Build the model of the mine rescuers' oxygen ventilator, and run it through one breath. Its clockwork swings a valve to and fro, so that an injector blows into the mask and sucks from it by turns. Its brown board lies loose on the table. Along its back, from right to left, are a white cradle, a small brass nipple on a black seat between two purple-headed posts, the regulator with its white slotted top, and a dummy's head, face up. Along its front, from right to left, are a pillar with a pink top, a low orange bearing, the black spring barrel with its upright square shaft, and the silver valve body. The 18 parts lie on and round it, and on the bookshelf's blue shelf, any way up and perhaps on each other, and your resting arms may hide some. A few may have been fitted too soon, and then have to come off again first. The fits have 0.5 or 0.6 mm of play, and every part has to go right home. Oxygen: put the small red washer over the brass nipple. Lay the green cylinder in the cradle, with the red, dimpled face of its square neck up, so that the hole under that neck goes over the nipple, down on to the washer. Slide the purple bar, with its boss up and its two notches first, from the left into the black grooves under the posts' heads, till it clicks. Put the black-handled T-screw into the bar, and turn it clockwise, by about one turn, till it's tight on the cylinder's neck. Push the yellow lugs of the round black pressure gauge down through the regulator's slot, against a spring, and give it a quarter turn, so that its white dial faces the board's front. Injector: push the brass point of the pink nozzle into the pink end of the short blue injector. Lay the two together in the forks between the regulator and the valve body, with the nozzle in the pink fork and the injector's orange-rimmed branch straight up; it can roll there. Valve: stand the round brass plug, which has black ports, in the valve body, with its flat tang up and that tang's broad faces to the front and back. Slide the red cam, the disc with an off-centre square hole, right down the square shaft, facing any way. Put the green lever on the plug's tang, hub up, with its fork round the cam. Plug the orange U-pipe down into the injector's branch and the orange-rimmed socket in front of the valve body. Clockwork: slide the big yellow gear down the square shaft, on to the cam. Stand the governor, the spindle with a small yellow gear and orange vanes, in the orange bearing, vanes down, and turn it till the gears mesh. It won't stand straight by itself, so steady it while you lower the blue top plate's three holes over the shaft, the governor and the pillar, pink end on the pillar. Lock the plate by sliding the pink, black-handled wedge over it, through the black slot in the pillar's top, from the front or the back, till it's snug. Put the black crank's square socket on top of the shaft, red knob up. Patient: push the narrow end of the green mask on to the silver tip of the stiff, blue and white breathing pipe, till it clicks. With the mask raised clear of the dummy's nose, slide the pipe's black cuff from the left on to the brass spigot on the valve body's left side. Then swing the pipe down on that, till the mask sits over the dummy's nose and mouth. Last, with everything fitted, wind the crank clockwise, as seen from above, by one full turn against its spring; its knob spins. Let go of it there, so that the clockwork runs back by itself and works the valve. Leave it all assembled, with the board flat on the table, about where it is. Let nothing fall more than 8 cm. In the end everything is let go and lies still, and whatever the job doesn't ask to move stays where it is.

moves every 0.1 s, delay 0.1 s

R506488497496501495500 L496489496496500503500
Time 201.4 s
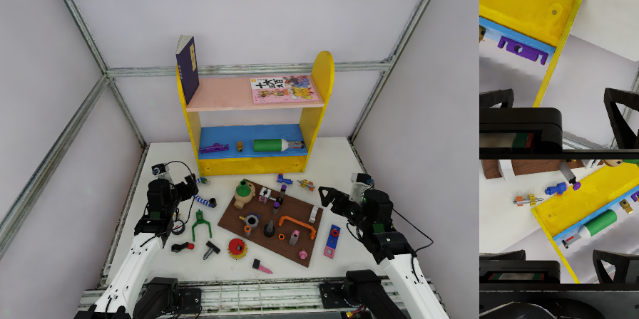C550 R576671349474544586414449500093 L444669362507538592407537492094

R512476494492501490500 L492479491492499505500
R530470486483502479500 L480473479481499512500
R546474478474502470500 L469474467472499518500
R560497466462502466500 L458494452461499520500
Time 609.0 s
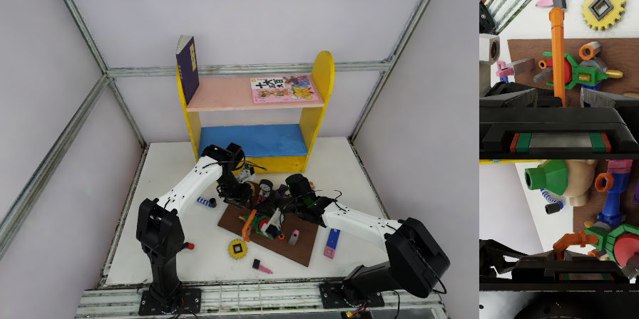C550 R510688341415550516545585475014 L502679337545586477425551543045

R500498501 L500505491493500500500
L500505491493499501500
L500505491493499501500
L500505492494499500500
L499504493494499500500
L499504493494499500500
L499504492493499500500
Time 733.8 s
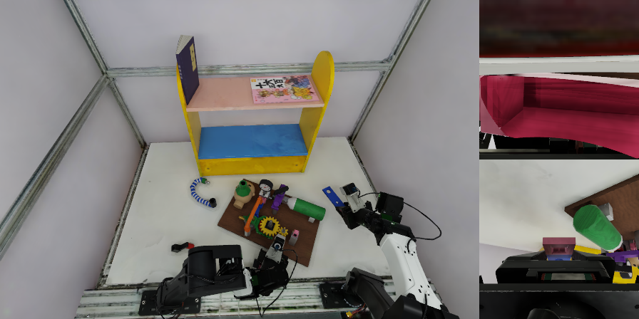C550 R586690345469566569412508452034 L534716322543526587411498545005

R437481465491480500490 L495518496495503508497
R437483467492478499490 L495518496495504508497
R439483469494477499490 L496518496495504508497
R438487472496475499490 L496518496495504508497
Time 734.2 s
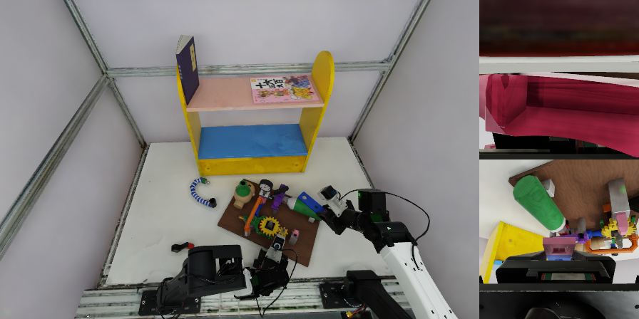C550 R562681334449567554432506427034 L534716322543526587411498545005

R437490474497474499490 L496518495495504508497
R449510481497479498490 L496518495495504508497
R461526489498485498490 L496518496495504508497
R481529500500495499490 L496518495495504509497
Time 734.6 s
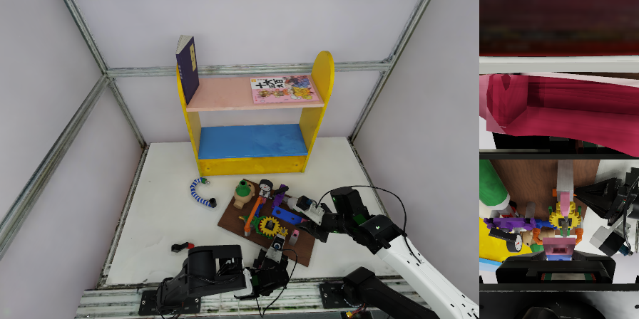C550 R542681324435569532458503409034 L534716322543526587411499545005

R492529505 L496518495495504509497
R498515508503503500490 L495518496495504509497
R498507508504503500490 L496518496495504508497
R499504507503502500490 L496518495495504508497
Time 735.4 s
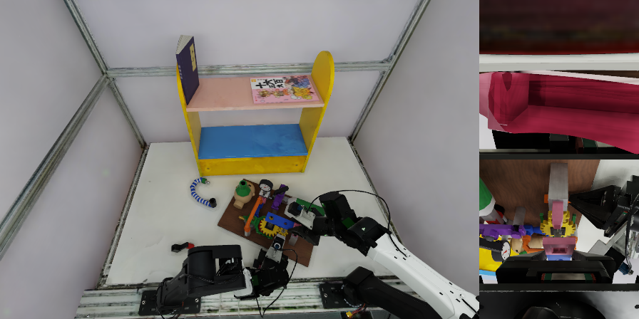C550 R540687324435569531460504408034 L534716322543526587410499544005

R501506503 L496518496495504508497
R501506503 L496518495495504508497
R501506503 L496518496495504508497
R501506503 L496518496495504509497
R501506503 L495518495495504509497
R501504502 L496518496495504509497
R501503502 L495518496495504508497
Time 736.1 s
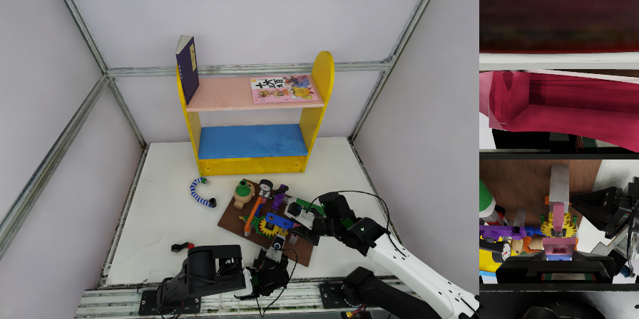C550 R540688325435569532459504409034 L534716322542527587410498544005

R501502501 L495518496495504508497
R501502501 L495518496495504508497
L496518495495504508497
L495518496495504508497
L495518496496504508497
L496518495496504508497
L496518495496504508497
L496518496496504508497
L495518496496504508497
L495518496496504508497
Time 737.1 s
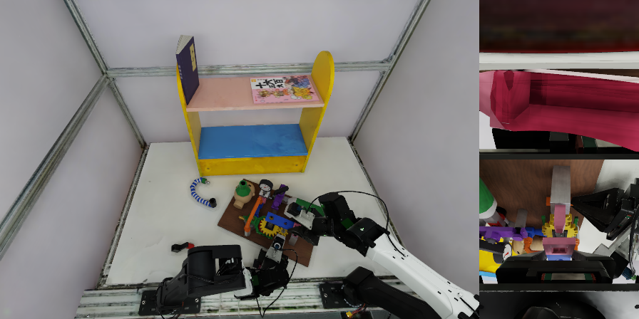C550 R540688325436569532459505409034 L534716322542527587410499544005

L496518496496504508497
R500503500 L496518496496504508497
R500506500 L495518496496504508497
R500505500 L495518496496504508497
R500505500499501500490 L496518495496504508497
R500505500 L496518496496504508497
R500504500 L495518496496504508497
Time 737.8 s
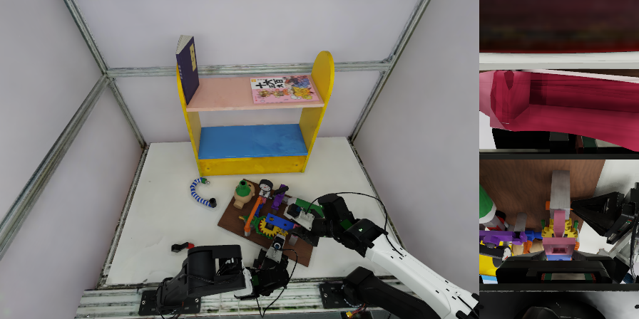C550 R541690325436570532459504409034 L534716322542527587410499544005

R500503500 L496518496496504508497
L496518496496504508497
R499498501 L496518496496504508497
L495518496496504508497
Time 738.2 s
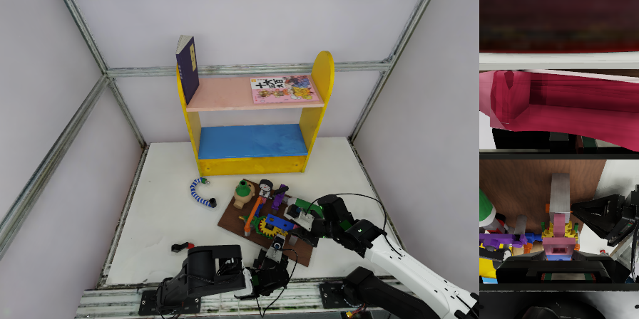C550 R541691325436570532458504409034 L534716322542527587410499544005

L496518496496504508497
L495518496496504508497
L495518496496504508497
L496518496496504508497
R499500500 L496518496496504508497
R499501500 L496518496496504508497
R499502500 L495518496496504508497
R500504500 L496518496496504508497
R500505500 L496518496496504508497
R500506499 L496518496496504508497
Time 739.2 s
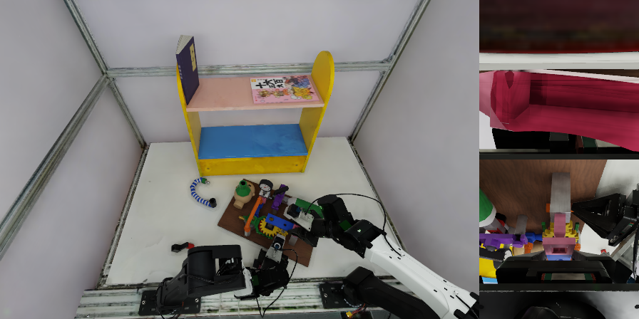C550 R541692325436570533458504409034 L534716322542527587410498544005

R500506500 L496518496496504508497
R500508500 L496518496496504508497
R500507500 L496518496496504508497
R499508500 L496518496496504508497
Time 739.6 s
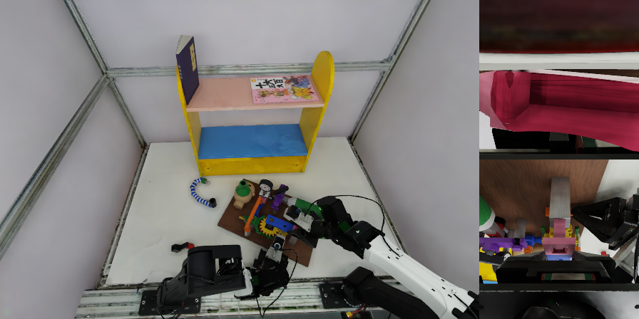C550 R541694325436570532458503409034 L534716322542527587410498544005

R499507501 L496518496496504508497
R499507500 L496518496496504508497
R500508500 L495518496496504508497
R500511500 L496518496496504508497
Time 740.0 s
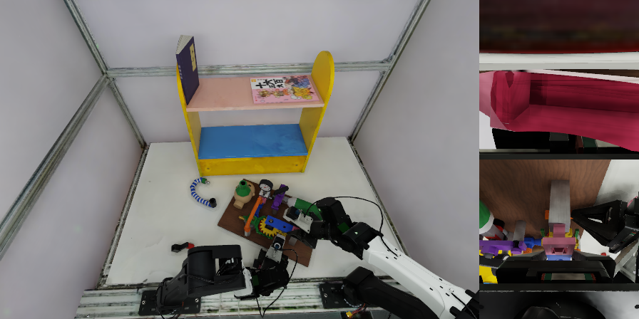C550 R541695325436569533458504409034 L534716322542527587410498544005

R500511500 L496518496496504508497
R500512500 L496518496496504508497
R500514501 L496518496496504508497
R500512501 L495518496496504508497
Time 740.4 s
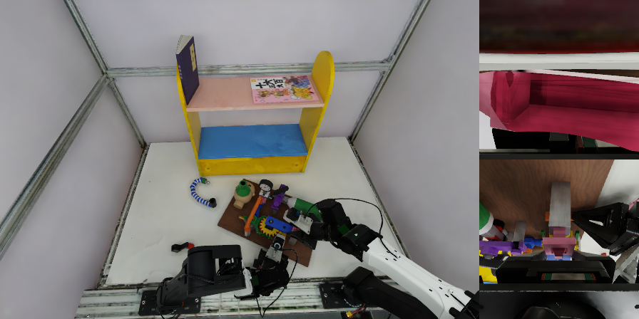C550 R541696325435569533458505409034 L534716322542527587410498544005

R500515500 L495518496496504508497
R500500500500500500490 L495518496496504508497
L495518496496504508497
L495518496496504508497
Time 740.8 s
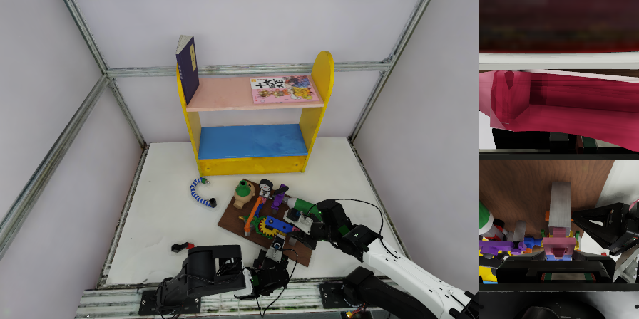C550 R541696325435568534458505409034 L534716322542527587410499544005

L496518496496504508497
R501504499499500499490 L496518496496504508497
R503507497497500498490 L495518496496504508497
R504510496496501497490 L495518496496504508497
R505513495495501496490 L496518496496504508497
R506516493494501495490 L495518496496504508497
R508519493493501494490 L495518496496504508497
R509522492492501493490 L496518496496504508497
R510525490491501492490 L496518496496504508497
R511528489490501491490 L496518496496504508497
R513531487489501490490 L495518495496504508497
R514533486488502490490 L495518495496504508497
R514534485487502490490 L495518496496504509497
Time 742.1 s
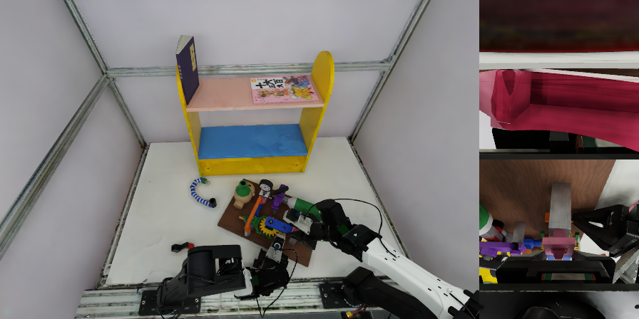C550 R541697325435569533459505409034 L534716322542527587410499544005

R515534484487502490490 L495518496496504509497
R516536484486502489490 L495518496496504509497
R517538482486502488490 L496518495496504509497
R517538482486502488490 L495518495496504509497
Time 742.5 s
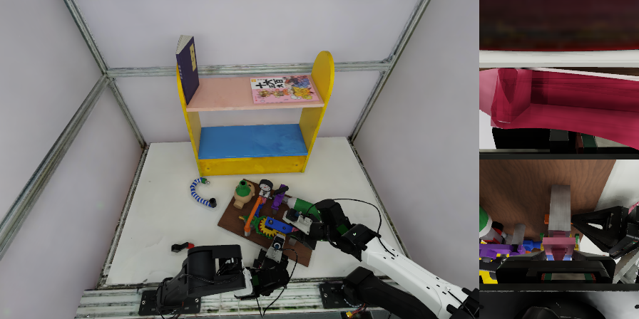C550 R541698325436570532459504409034 L534716322542526587410499544005

R517536482487502489490 L495518495496504509497
R517533482487502489490 L495518496496504509497
R516526483489502490490 L495518496496504509497
R517527482489502490490 L495518495496504509497
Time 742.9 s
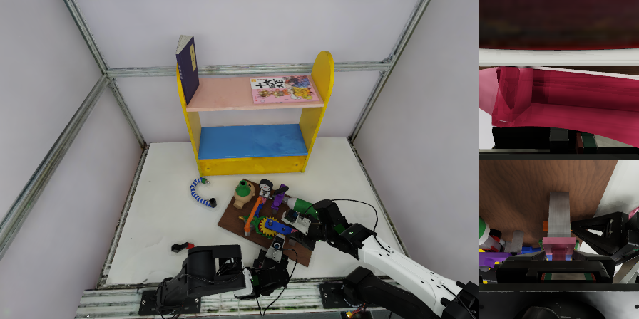C550 R541701325437571531458502409034 L534716322542526587410499544005

R517525482490502490490 L495518495496504509497
R517525483490502490490 L495518495496504509497
R517527483489502490490 L495518496496504509497
R517527483489502490490 L495518496496504509497
R517526483489502490490 L495518495496504509497
R517525482490502490490 L495518495496504509497
R508513491495501495490 L498509498498502504497
R500500500500500500490 L500500501500500500497
R501502500499500499514 L500500500500500500514
R502503499498501499507 L500501500500500501507
R502503499
R502502499 L501495501
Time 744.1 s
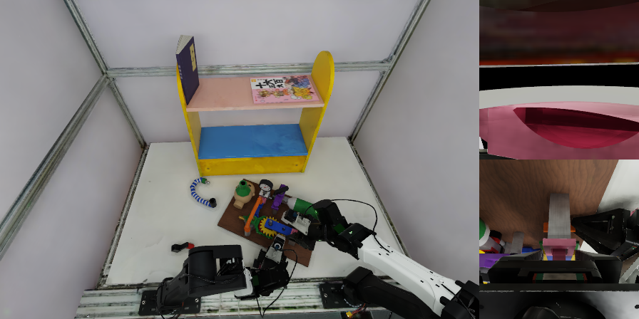C550 R541701325438572530458502409041 L534718321542529586411497545012

R505497497 L499491496501499497500
R509493495 L496490491501499497500
R517483491 L489486481501499497500
R524474487 L483483471500499497500
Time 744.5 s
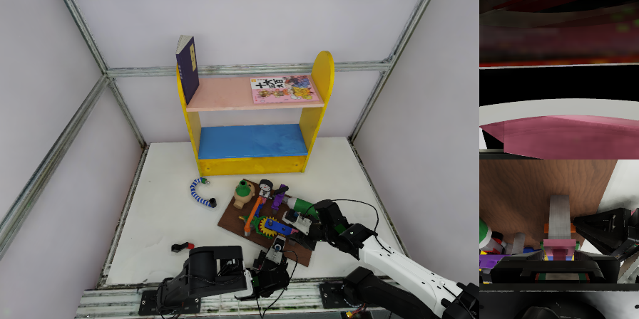C550 R543700325439572532456502410041 L533718319543529586411496546012

R517477487 L476480475498500497500
R510487489499497498500 L472476485495501495500
R503499488496495498500 L454472505488498494500
R501502490496496498500 L440470519481496495500
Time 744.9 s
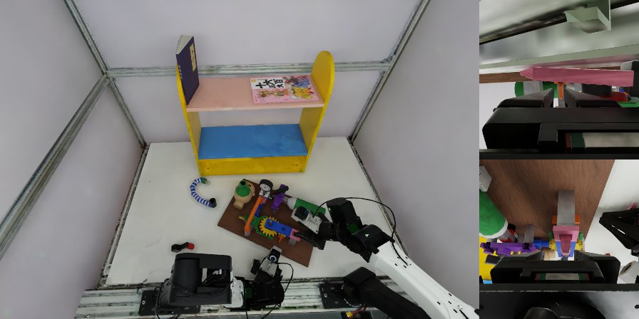C550 R548694324439571534455504411041 L524715310546535582414495551012

R499499493497496499500 L431470527478492495500
R499497495499497500500 L428475526477490496500
R500483490496498499516 L426484519477490504500
R502470484493499497516 L422490515475491510500
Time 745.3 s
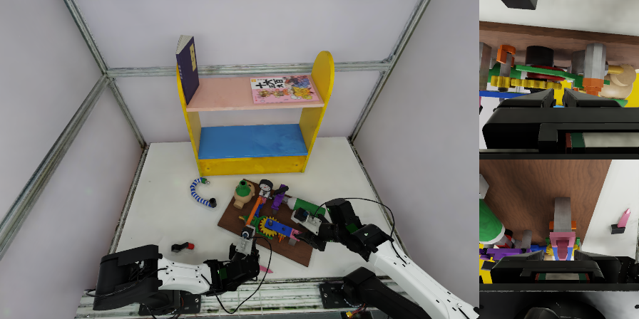C550 R548695323440573532455502410048 L503702321540547579409511539012

R479463476484496487508 L420490509473491515500
R458467469475492477500 L421485505471492517500
R441488468472494468500 L423480498471493516500
R444508474476501461500 L421480492470494514500
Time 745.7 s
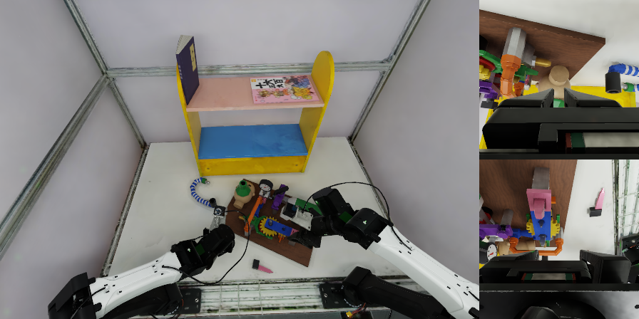C550 R530680316447584511470494405056 L477695328520570568402509520012

R451524477486506461500 L422479485472493510500
R452523480495508465500 L425475482474491506500
R458535484501507472500 L429471479480489501500
R462546487503505478500 L431468480484486499500
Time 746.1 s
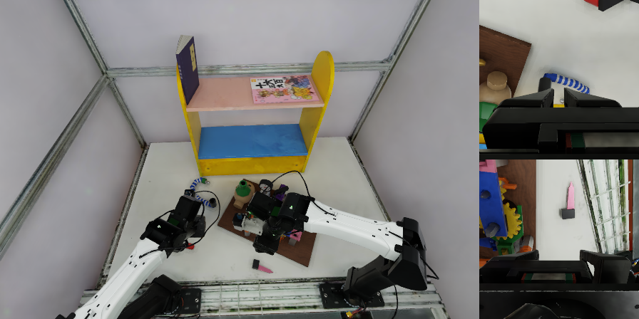C550 R507690308478598501469494405056 L451687328504587549400505498012

R486553490503504485500 L432469480489484500500
R501552494503503492500 L434468482493483501500
R510538498503503497500 L433468484497481504500
R511528499502501498500 L431468487500479508500
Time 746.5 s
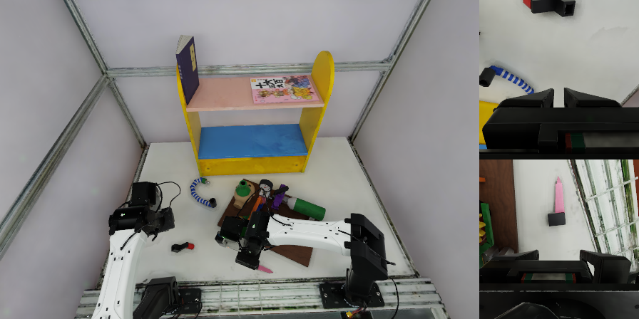C550 R505708304492600501467499406056 L426678323492593537405505469012

R504511501 L440472493502482509500
R502503502 L449477497502485509500
R503499501 L468483500503492507500
R505499500 L482486500504496507500
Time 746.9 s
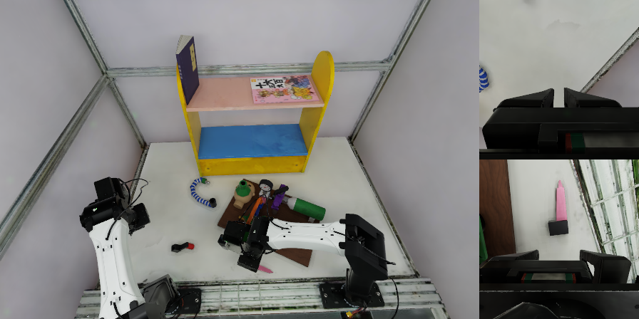C550 R504711304489599503466499406056 L410674321483593532413500451012

R507499500 L491487501505499506500
R508499499 L493487501505500506500
R508499499 L493487501505500506500
R508500499 L493487501505499506500
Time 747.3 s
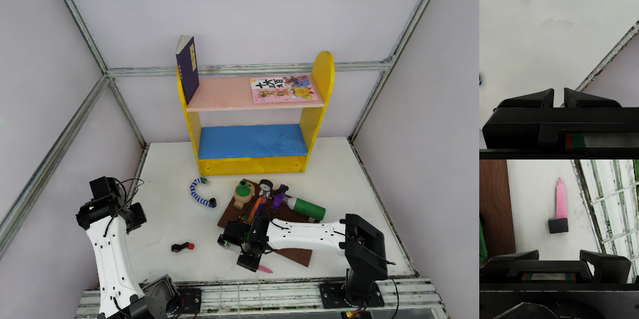C550 R504711304489599503466499406056 L410674321483593531413500452012

R508500499 L493487501505499506500
R508499499 L493487501505499506500
R509500499500500497500 L494487501505499505500
R509500499500500497500 L494487501505499505500
R509500499500500497500 L494487501505499505500
R509499499500500497500 L494487502505499505500
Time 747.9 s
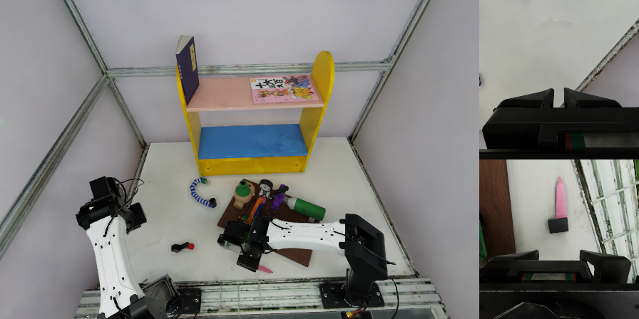C550 R504711304488599503466499406056 L410674321482593531413500452012

R509499499500500497500 L493487502505499505500
R508499499500500497500 L494488501505499505500
R507498499 L494490501505499505500
R505498499 L495490501505499505500
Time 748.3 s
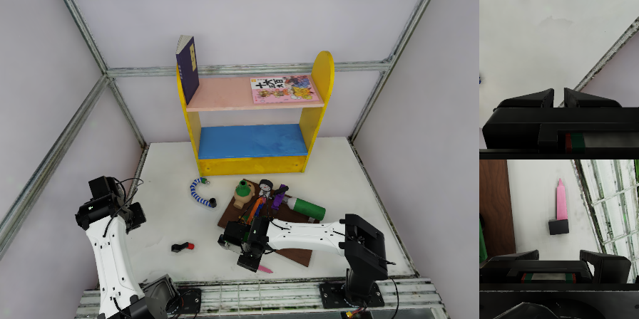C550 R505711304490599503466499406056 L409673321482593532413500451012

R504498499 L495490501504499505500
R504498499 L495491501504499505500
R504497499 L495491501504499504500
R504497499 L495491502504499504500
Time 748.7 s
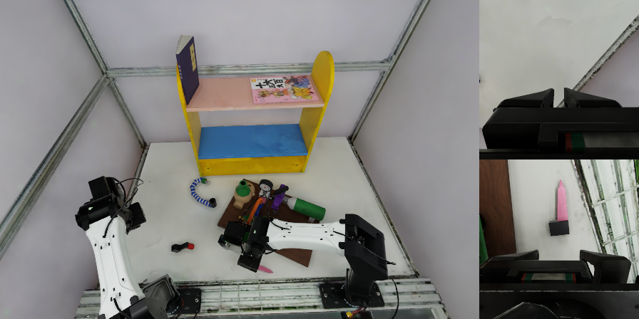C550 R505711304490599503466499406056 L409673321481593532413499451012

R503497499 L496491502504500504500
R503498499 L496491502504500504500
R503498500 L496491502505500504500
R503498500 L496491502504499504500
R503498500 L496491502504499504500
R503498499 L496491502505499504500
R503498499 L495491502505499504500
R502498499 L496491502505499504500
R502498500 L496491502505499504500
R502498500 L496491502505499504500
R503501499501499499500 L496491502505499504500
R504503498 L496491502504499504500
R506506498501497499500 L496492502504499503500
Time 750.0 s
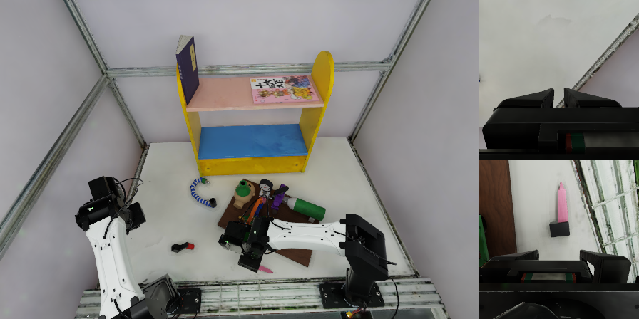C550 R506712304491600503466500406056 L409672321480592533413499451012

R505506497500497500500 L496494502503500502500
R502505498501496501500 L496495503502500502500
R500505498501496502500 L497495503502500502500
R500505498501495502500 L498495503502500502500
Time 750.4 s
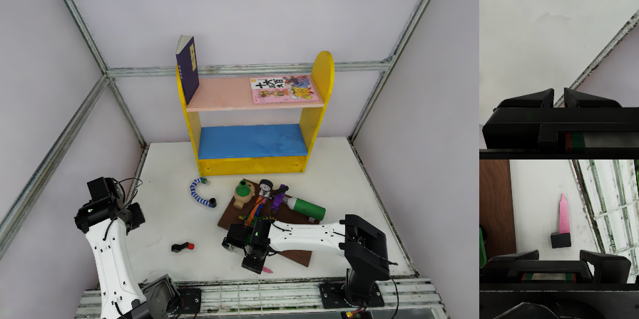C550 R509714303493600503467501406056 L409672320479592533413498451012

R500506498501495502500 L498496503502500502500
R499504498501495502500 L497496503502500502500
R498504499501496502500 L497496503502500502500
R498504499501497502500 L497496503
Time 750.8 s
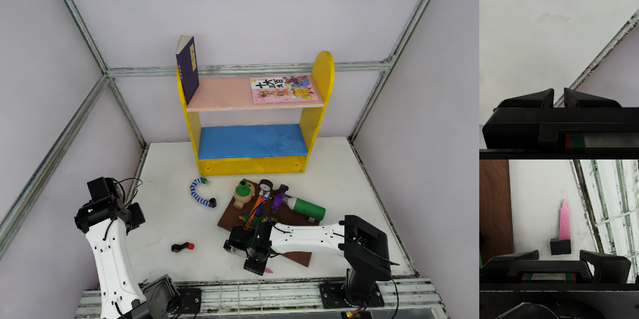C550 R510717303493600503469501405056 L409672320479592533413498451012

R499505499501497502500 L498496503
R500506499 L498496503
R500506499 L498496503
R499506499 L498496503
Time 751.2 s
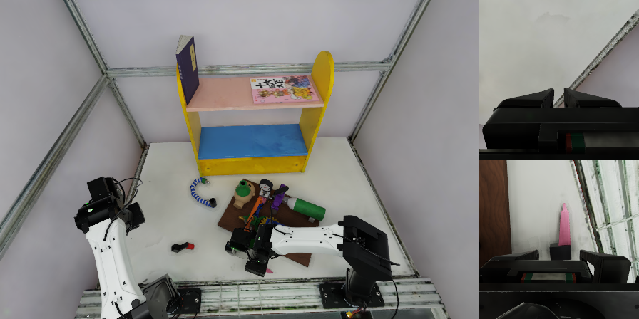C550 R511719302493600503470501405056 L409672321479592533413498451012

R499506499 L497496503
R498504499 L498496502
R497501500 L498496502
R496499500 L498496502
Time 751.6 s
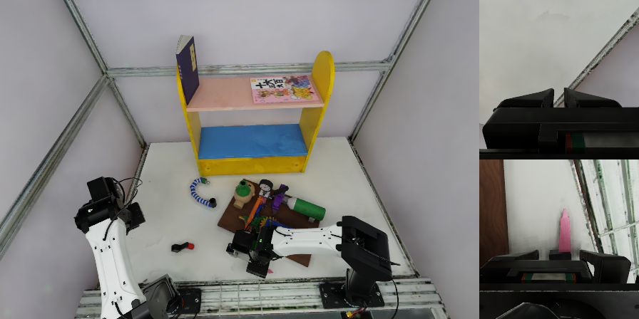C550 R512721302493600503470501405056 L408671321479592534413498451012

R496498501 L498496502
R497498500 L498496502
R498499500 L499496502
R498499500 L499496502
R498499500 L499496502
R498498500 L498496502
R498498500 L498496502
R498498500 L498497502
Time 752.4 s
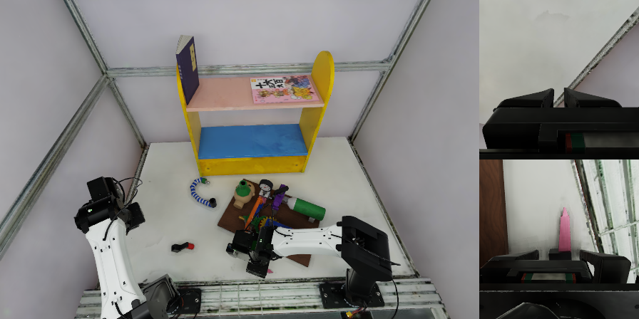C550 R512721302492600503471501404056 L408671321479592534413498451012

R498499500 L499497501
R498499500 L499498501
R498499500 L499498501
L499498501
R498499500 L499498501
R498499500 L499498501
L499498501
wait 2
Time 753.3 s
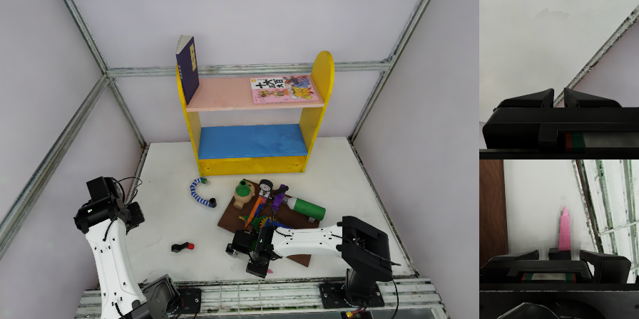C550 R511721302492600503472501404056 L408671321478591535413498451012

hold
R498501500
R498503500499501501500
R498503500499501501460
R499503500499501500460
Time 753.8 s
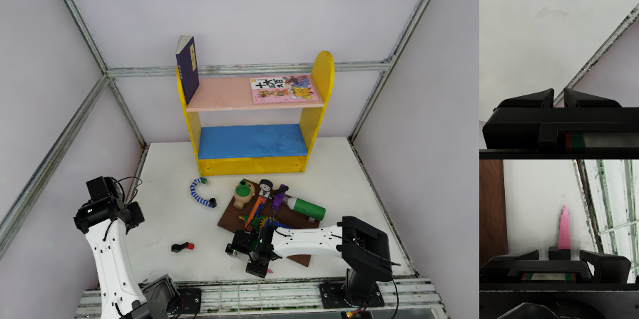C550 R511721302491599504472501404037 L408671321478591535413498451012

R500503499499501500479
R501503499499501500487
R501503500499501500487
R502503499499501499487
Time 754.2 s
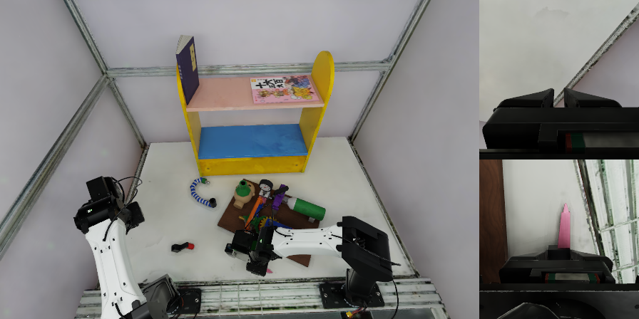C550 R510721302490599504472501404030 L408671321478591535413498451012

R502504499
R502504499
R503504499
R503504499
R503505499
R503505499
R503499499
R503493499
R503479499
R502466499
R500469500
R502481499
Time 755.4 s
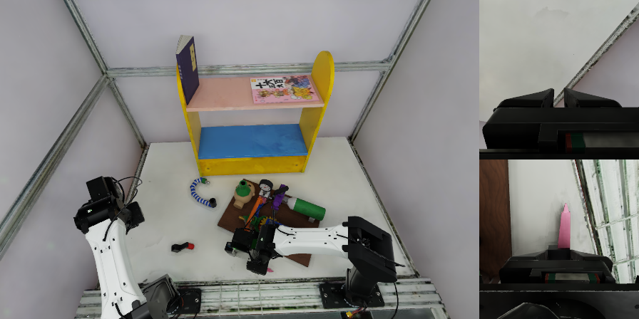C550 R509714303488599505472501404030 L408670321478591535413498451012

R506495498498501497490
R507501498498501496490
R504501499498501497490
R502501499
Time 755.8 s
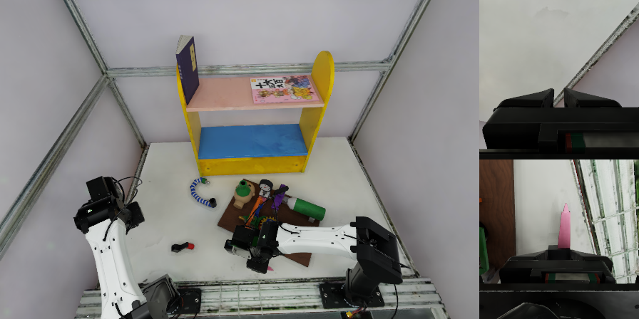C550 R510712302489599504472501404030 L408670321478591535413498451012

hold
hold
hold
R499494502502502498490 L508492503500507497540
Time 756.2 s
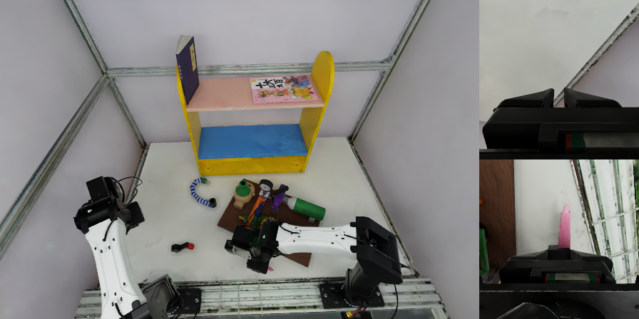C550 R511712302490599504472501404030 L408670321478591535413498451012

R496487504505503499490 L515483505499513494540
R491478509512503501490 L531483510499527488525
R489473513518503502490 L546492513498538483500
R489470518520499506490 L558504513498546479500
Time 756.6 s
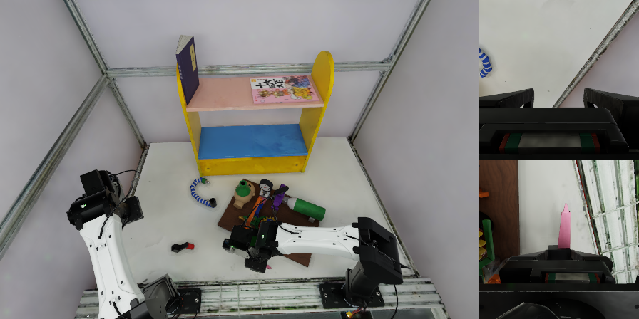C550 R508707303489599512472509404030 L412663325488591540406502467054

R488467522520495510490 L564508513500550477500
R488467525518490512490 L568507514505551476500
R486470525517485514490 L569505514509551475500
R488478524515482512490 L570505515513550474500
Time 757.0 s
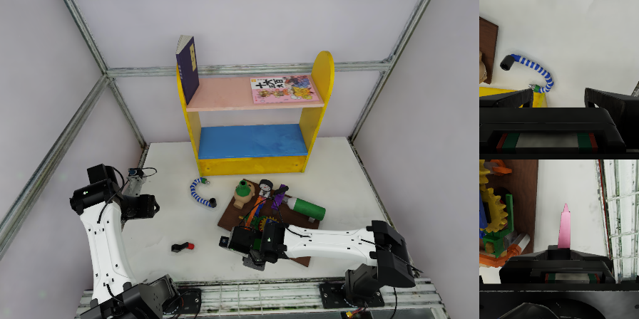C550 R504697308477594526479522405030 L428665331524589539403521514054

R490483524514480511490 L570507514515550473500
R489484523513478511490 L571510514516548472500
R488484520512477512490 L571508515518547471500
R487484517512475512490 L573507516520545470500
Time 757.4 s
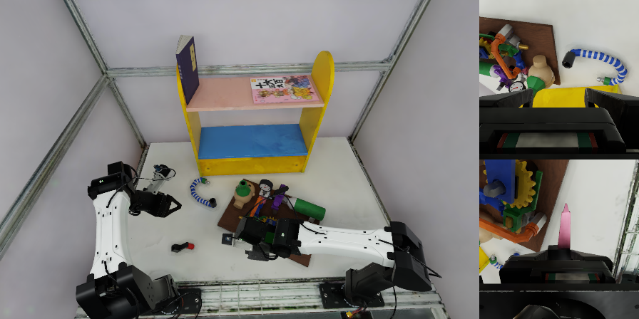C550 R504693314464588532494532405030 L447669336560575529428535560054

R487485515512474512490 L573506516521544468500
R487486514512474512490 L577508516519542467500
R488487513512474512490 L580509516518541467500
R488487512513474512490 L583511513513538472500
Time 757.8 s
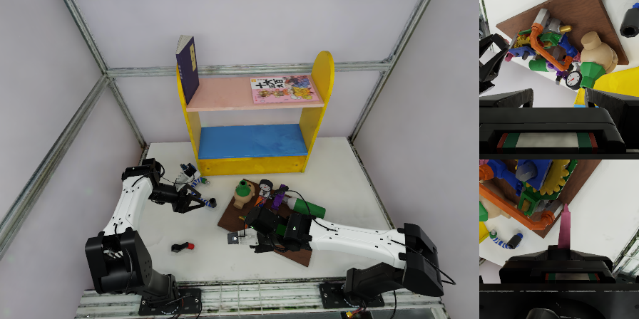C550 R503691319451582530512541410030 L470675343585553504473536590054

R489487511514474513490 L582509512509534477500
R489487510515474513490 L571506505506524483500
R490486510515474513490 L559506498502516487500
R490486510516474513490 L540505493499507491500
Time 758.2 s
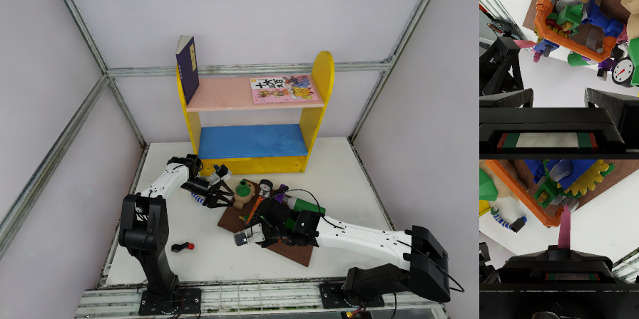C550 R503689323439574527528552419030 L495680345588541479511527596054

R492486510517474514490 L529505495495502493500
R493487509517474514490 L515506496493499495500
R494487508518475514490 L508503495492498496500
R495487509519475515490 L503500495492498496500
